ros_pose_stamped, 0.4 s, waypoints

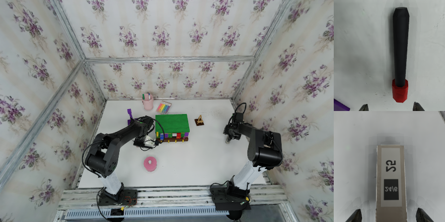R 375 -423 27, 35 -24 -90, -51 -86 3, 65. L 308 212 51, 17 20 -96, -97 22 -13, 49. Camera -118 48 884, 64 -2 -77, -2 -100 0
right_pose: {position: {x: 0.3746, y: -0.4227, z: 0.0271}, orientation: {x: 0.942, y: -0.253, z: 0.207, w: 0.071}}
right_gripper: {position: 0.0646}
left_pose: {position: {x: 0.3082, y: 0.2120, z: 0.0509}, orientation: {x: -0.626, y: 0.768, z: 0.024, w: 0.132}}
left_gripper: {position: 0.0489}

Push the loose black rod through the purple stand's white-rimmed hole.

right_pose: {position: {x: 0.3856, y: -0.4195, z: 0.0305}, orientation: {x: 0.941, y: -0.249, z: 0.222, w: 0.058}}
right_gripper: {position: 0.0658}
left_pose: {position: {x: 0.3015, y: 0.2130, z: 0.0530}, orientation: {x: -0.628, y: 0.768, z: 0.038, w: 0.120}}
left_gripper: {position: 0.0499}
